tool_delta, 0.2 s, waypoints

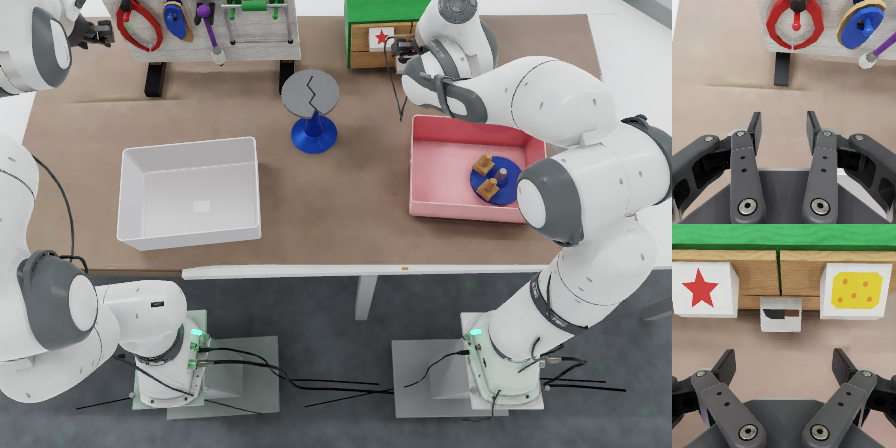R 195 947 840, -4 88 47, 100 1 7, 88. L -497 767 717, -4 87 49, 100 0 8, 44. Camera 1110, -1 92 38, 100 1 0

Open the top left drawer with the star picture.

R493462504497499502499 L500500500500500500499
